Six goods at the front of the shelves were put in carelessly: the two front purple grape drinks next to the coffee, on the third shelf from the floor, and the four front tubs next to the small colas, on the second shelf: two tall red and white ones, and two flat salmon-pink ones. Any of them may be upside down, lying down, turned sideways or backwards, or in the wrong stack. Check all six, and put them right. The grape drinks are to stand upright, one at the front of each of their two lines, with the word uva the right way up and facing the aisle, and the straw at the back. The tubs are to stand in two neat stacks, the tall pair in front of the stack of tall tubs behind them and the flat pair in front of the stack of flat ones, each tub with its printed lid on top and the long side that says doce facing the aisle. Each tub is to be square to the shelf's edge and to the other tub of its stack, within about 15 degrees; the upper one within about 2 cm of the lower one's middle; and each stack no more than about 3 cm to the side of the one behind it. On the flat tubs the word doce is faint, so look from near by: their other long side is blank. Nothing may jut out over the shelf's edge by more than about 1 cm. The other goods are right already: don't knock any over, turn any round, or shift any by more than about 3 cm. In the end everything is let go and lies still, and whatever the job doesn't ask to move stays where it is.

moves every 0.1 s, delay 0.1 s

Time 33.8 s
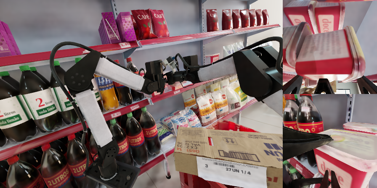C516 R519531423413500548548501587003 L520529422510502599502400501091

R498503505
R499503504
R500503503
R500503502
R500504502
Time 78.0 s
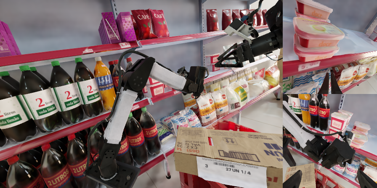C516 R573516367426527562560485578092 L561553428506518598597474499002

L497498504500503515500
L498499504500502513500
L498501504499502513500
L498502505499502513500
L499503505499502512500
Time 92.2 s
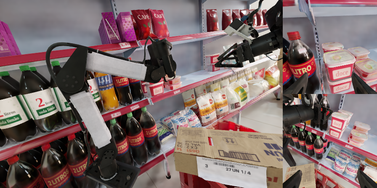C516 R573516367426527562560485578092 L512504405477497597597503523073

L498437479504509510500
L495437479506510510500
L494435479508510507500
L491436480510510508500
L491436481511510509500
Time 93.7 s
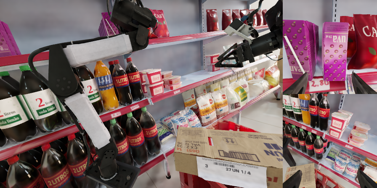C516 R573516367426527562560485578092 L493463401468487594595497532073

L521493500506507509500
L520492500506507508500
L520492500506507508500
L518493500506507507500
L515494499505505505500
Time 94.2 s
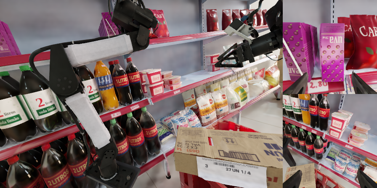C516 R573516367426527562560485578092 L495462401470484594595502530073

L511496499504504503500
L509499499502503503500
L504500500
L502501500
hold
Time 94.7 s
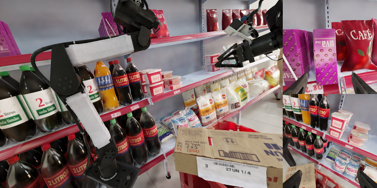C516 R573516367426527562560485578092 L498460401475479594596504527073

L499502499
L499502500
L499502500
L499502500
L498502500
L498501500
L498501499
L497500499
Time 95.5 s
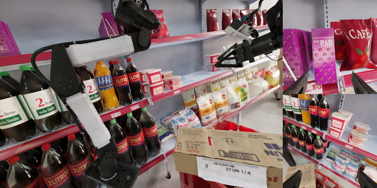C516 R573516367426527562560485578092 L499461401475479595596504526073

L498500499
L498500499
L498500499
L498499499
hold
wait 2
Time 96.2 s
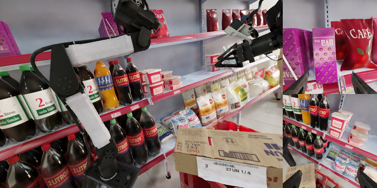C516 R573516367426527562560485578092 L498461401474480594596503527073

hold
L500500502501498500500
L501500505501497500500
L502501512499493502500
L503502519498490504500
L497499523498488504500
L490495524499488503500
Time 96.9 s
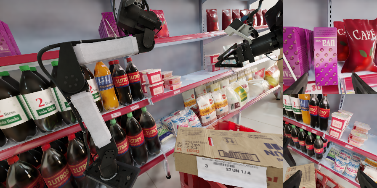C516 R573516367426527562560485578092 L498462404468480592594503534073

L486491523500488501500
L486490521500490500500
L491493518500492500500
L493495515500493500500
L495496514500494500500
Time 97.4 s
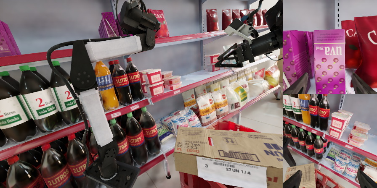C516 R573516367426527562560485578092 L493459411456480588589503545073

L496497514500494501500
L495496513500495500500
L495496512500495500500
L495496511501495500500
L496497512500495500500
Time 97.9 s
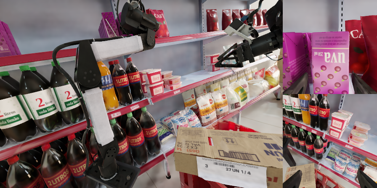C516 R573516367426527562560485578092 L490458414451480585587503550073

L498498511500496501500
L499498508
L499498506
L500498505
L500498505
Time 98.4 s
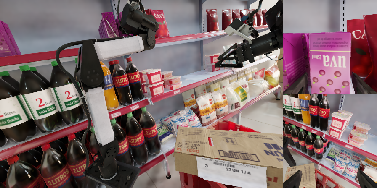C516 R573516367426527562560485578092 L490458416450480584585504552073

L500498505500499500460
L500499504500499500460
L500499503501500500467
L500499502501500500476
L500499502501500500476
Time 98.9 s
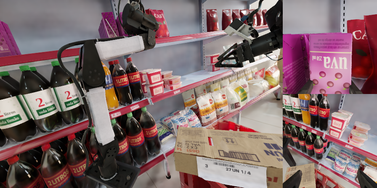C516 R573516367426527562560485578092 L490458417449480584585503553043

L500499501500500500476
L500499501
hold
hold
hold
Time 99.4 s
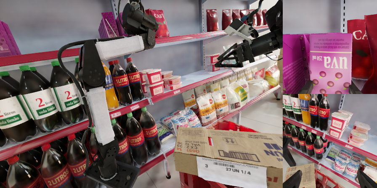C516 R573516367426527562560485578092 L490458417449480583585503553042

L501496498
L502491497
L507484488500501501490
L512478479501503501490
R499497502498501502500 L516475468500505505490
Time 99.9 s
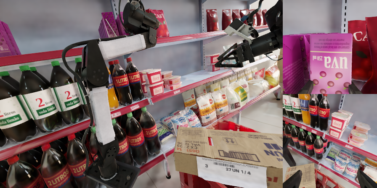C516 R573516367426527562560485578092 L491456416447482583585498553042

R497494504497501505500 L518475462498506510490
R494488508492502510500 L511472466496505519490
R491483511488502515500 L505469473495502527490
R488478513485502519500 L496465479497501529490
R486474513484501521500 L487458477501502526490
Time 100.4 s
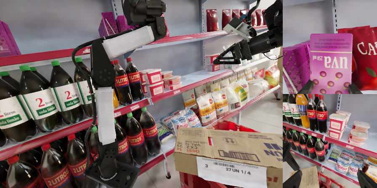C516 R572513370426524562564499577092 L500450407457480588586520546042

R485473511482501522500 L481456475504503523490
R484473510481500523500 L482459475506505522490
R484474510480499523500 L491467478506506523490
R484474509479499523500 L500474482506507524490
R483475509479498522500 L506480485505508525490
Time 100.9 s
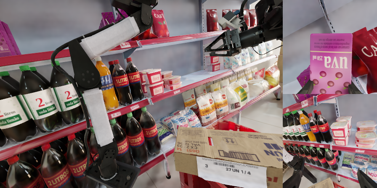C516 R567503375421516559560535572092 L496438402470471591575552542042

R483475508479498522500 L509483486505509525490
R482475507479497521500 L508486484506511523490
R483476506478497521500 L508488483506512521490
R483476506478496520500 L508491483505513520490
R483476505477496520500 L510495484505514519490
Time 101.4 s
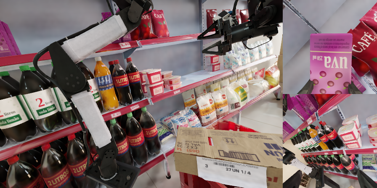C516 R561494378416508554546564561092 L501438401491466594553578533042

R482477505477495519500 L513501484504515518490
R482477504477495519500 L515505484503516517490
R482477503477495518500 L516510484502516517490
R482478503476494517500 L515513484501517516490
R482478502476494517500 L515517483500517515490
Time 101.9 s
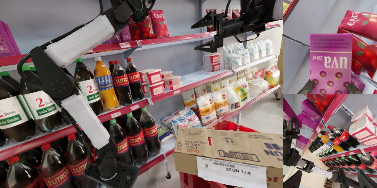C516 R555486380412502548526586543092 L508446399517472595529593522042

R482479502477493516500 L514519482499517513490
R483479501476493516500 L513523481498517513490
R483480501475493515500 L512526481497518513490
R482481500475493515500 L510529480495517512490
R483482499477493513500 L508527480495516509490
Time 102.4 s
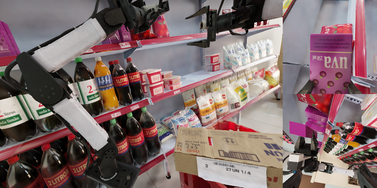C516 R549479380409497541507597522092 L514460396538487591506599511041

R487486499482494510500 L503516483497512504490
R487489501486494507500 L501512484497511502490
R486491502490495505500 L499511485497509501490
R485492502492495504500 L497511486497507501490
R486493502494496503500 L496508488498506500490
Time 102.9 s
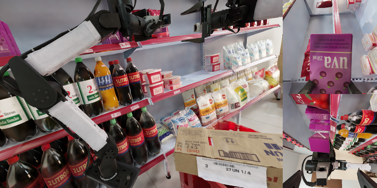C516 R544476380406495535496600503092 L517470393551500586494600503041

R489493502495496503500 L496506489498505500490
R491495502497497502500 L495502490499504498490
R491496502498498502500 L493500491499502497490
R490496502500498501500 L492500492499502498490
R488495502501497501500 L492501492
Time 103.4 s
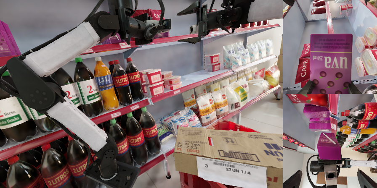C516 R541475380405495532494600498092 L518474391555506583489599500041

R488496503 L493501491500502498490
R490497503 L492499492
R493496503 L492497493500501497490
R495495502 L491495493501501496490
R496495502 L491493494501500496490
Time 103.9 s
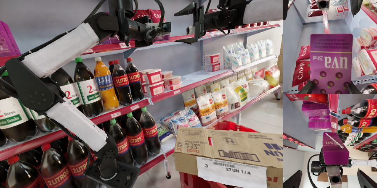C516 R539474381405494530493600498092 L519477390557509582487599498041

R496497502 L491492494501500495490
R496497502 L491492495501499495490
R496497502 L492493496501499496490
R497498501 L495495497
R499499501 L499498499
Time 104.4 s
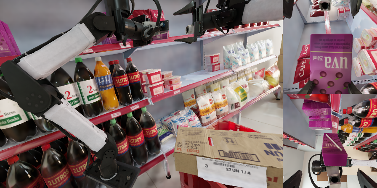C516 R538474381404494529493600499092 L516475389558506582491600499041

hold
hold
hold
hold
L501501501
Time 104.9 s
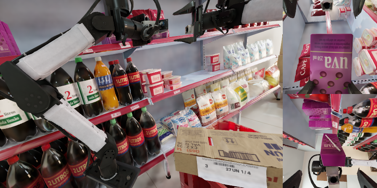C516 R538474381404494529493600499092 L516474389557506582491600499041

L502501501
L502501500
L501501500
L501501501
L501501501
L501501501
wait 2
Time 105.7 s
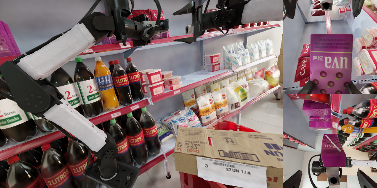C516 R538474381405494529493600499092 L517475389557506582491600499041

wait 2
R498501500501501500500
R497502500502503500500
R493505501504505501500
R490509501506507502500
R485507499504505501500
R483498496503502501500
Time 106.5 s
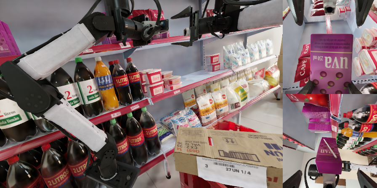C516 R534478384406491533492600502092 L517475389557506582491600499041

R482491494504500500500
R482491495503498500500
R486491497503498500500
R488498502502498500500
R490504505500498499500
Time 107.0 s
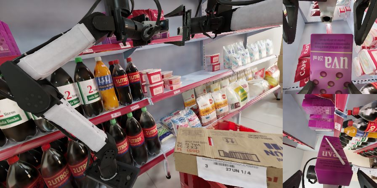C516 R528474382405489530491599507092 L517475389557506582491600499041

R490505506
R491502503500498499500
R492500501
R492500501501498500500
R492501501
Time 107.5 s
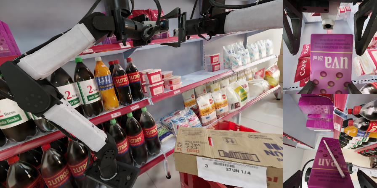C516 R524474384404489528491599506092 L517475389557506582491600499041

R494502502
R496502501
hold
hold
hold
R499501500499499499460
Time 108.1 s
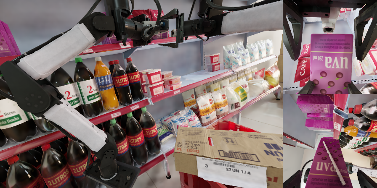C516 R523475385404489527491599506092 L517475389557506582491600499041

R499501500499499499460
R499501500500499499460
R500501499501499500467
R500499498502500500473
R500500499501500500474
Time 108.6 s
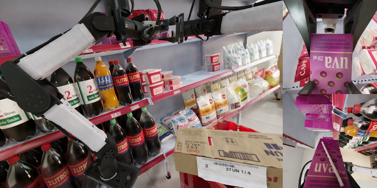C516 R522475385404490527491599504046 L517475389557506582491600499041

R500500499501500500474
hold
hold
hold
hold
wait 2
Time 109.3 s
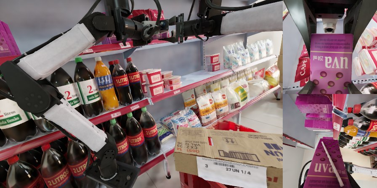C516 R522475385404490527491599505046 L517475389557506582491600499041

L500500500500500500540
L500500500500500500540
R500499498 L501500500500500500528
R501496497 L500501500
R501495497 L500500500
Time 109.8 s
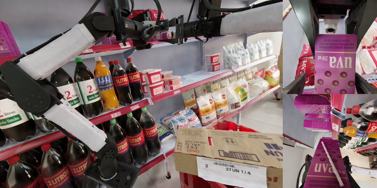C516 R522476385404490527491599506046 L517475389557506582491600500081

R501496497
R501496497
R501496497 L498501496500500500510
R501496497 L495500492500500500510
R501496497 L488500483500500500505
R501496498 L482501476
R501496498 L479504475
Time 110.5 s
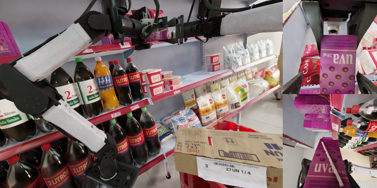C516 R522476385404490527491599505046 L514472383559504580493600501091

R501496498 L480506480499496502500
R501496498 L485510487499495503500
R501496498 L489512492499495504500
R500496498 L492513494499495504500
R500496498 L495512498490496492500
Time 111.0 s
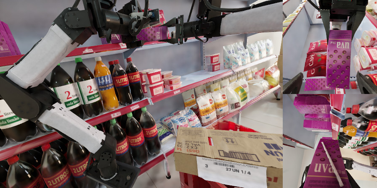C516 R522476385404490527491600504046 L508471375560502580495600501091

R501496498 L498512501480496479500
R501496498 L500511502470496464500
R500496498 L501509501464497453500
R500496498 L501508501460497447500
R500496498 L501508501458497444500
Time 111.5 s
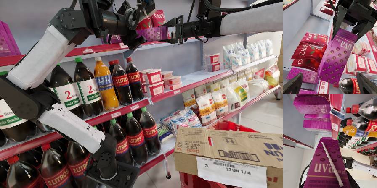C516 R522476385404490527491600504046 L506471375558503581543583466091

R501496498 L502508501456497442500
R500496498 L501507501456497441500
R500496498 L502507500456497441500
R501496498 L502507500456497441500
R500497499 L502506501456497441500
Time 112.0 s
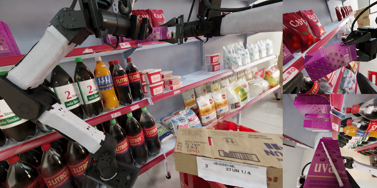C516 R522476385404490527491599504046 L506472375559504581580516442091

R500499499 L502506501456498441500
L502506501456498441500
L502506500456498441500
L502506500456498441500
R500502501 L501505500457498442500
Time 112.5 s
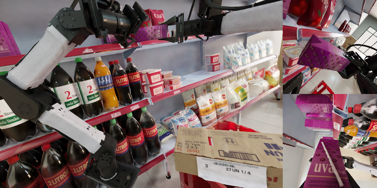C516 R522475385404490527491599505046 L506472374559503580559430459091

R500502501 L502505500460498446500
R500502501 L501505500463498450500
R500502501 L503506501475497467500
R500502501 L504506501485495482500
R500502501 L506506501494489493500
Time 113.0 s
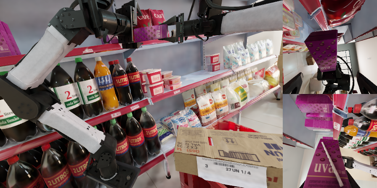C516 R522475385404490527491599505046 L507472374558502581509400497091

R500502501 L509506500498485499500
R500502501 L507506502500486502500
R500502501 L503506504501483504500
R500502501 L500502502502482503500
R500502501 L499500501502484503500
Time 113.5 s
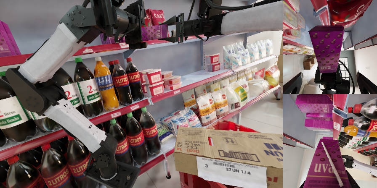C516 R522475385404490527491599505046 L511473373547502588508400498091

R500502501 L498501502501486504500
R500502501 L497500502501488503500
R500502501 L498501501501491503500
R500502501 L497500500501494502500
R500502501 L497499500501496502500
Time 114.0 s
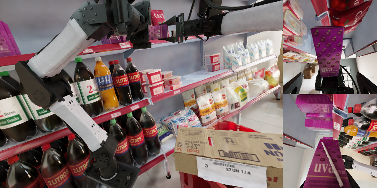C516 R522475385404490527491599505046 L512474373536503593511401499091

L499499499501498502500
hold
hold
hold
hold
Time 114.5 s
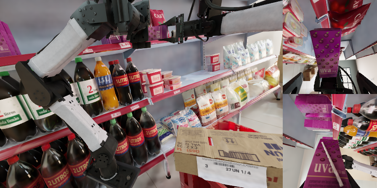C516 R522475385404490527491599505046 L512474373535502594511401498091

hold
hold
hold
hold
L501502502500502499500
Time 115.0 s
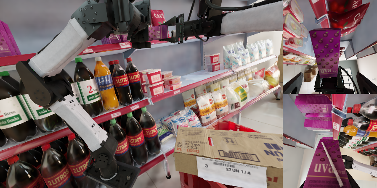C516 R522475385404490527491599505046 L512474373534502594513401498091

L502503503501503499500
L504506507502506498500
L506512510503509500500
L509513514504508502500
L513512516503507503500
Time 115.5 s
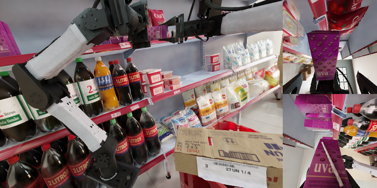C516 R522475385404490527491599505046 L511473377537497593504400495091

L516512517502504504500
L516511517501502504500
L516512514500501504500
L514511512500500504500
L511508511
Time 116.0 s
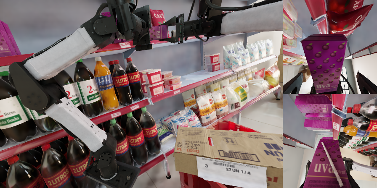C516 R522475385404490527491599505046 L515475383536497593507400494091

L507505511500499501500
L506504510
L506503508
L505502509500499500500
L504500509
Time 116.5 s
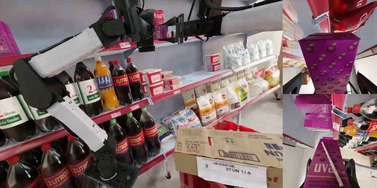C516 R522475385404490527491599505046 L517476386534498594508400495091

L503500507
L501498505
L500498503
L500498502
L501498502500501499460
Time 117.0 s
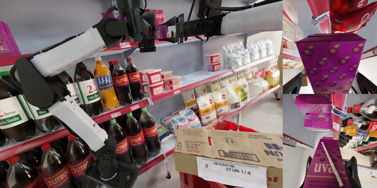C516 R522475385404490527491599505046 L517477387533498594509401495081

L501499502500501499460
L501499502500501499460
L501500501500500500467
L500502501500500500475
L500502501500500500478
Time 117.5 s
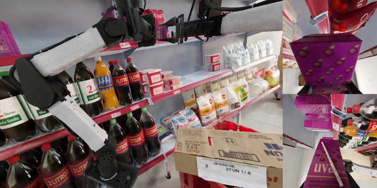C516 R522475385404490527491599504046 L517476388534497594508400494042

L500502501500500500478
L500502500500500500478
hold
hold
hold
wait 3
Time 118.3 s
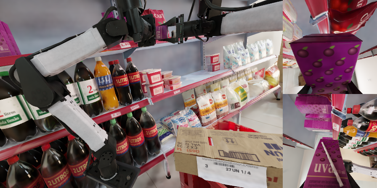C516 R522475385404490527491599505046 L518476388534497594508400494042

hold
hold
hold
hold
R500499499500499500536
R500499499500499500536
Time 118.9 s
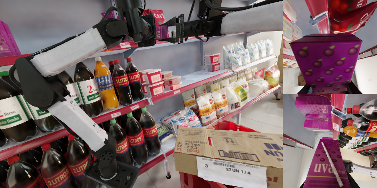C516 R522475385404490527491599506067 L518477388534498594509401494042

R500500500500500500525
R499502502 L498494500
R499505504 L498493500
R499504504 L498493500
R505505502498500500512 L498493500
